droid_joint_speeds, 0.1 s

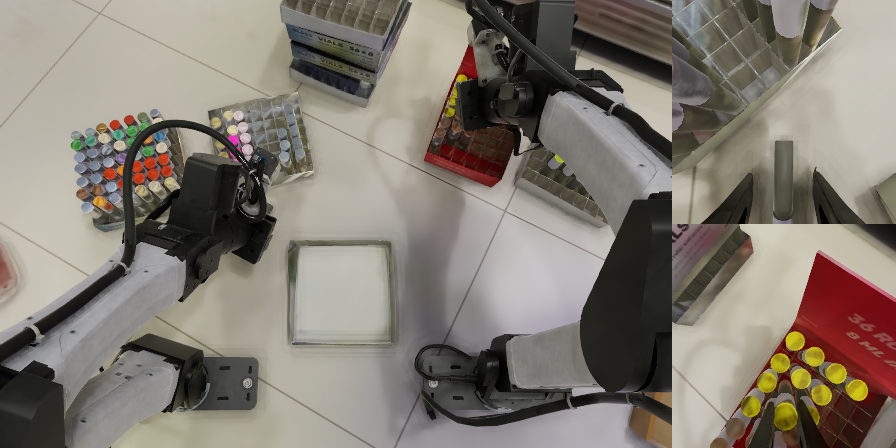R joints 0 91 57 -23 -7 -10, 394 -195 101, 54 12 -83, 21 -98 -1, 14. L joints -17 70 21 -12 6 10, 239 126 21, 44 -24 -87, -48 -88 0, 41. Camera 4 1 710, 31 1 -95, 0 -100 -1

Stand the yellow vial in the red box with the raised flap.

[0.01, 0.04, -0.06, 0.11, 0.00, 0.00, 0.92, 0.00, 0.04, -0.03, 0.08, 0.00, 0.00, 0.57]
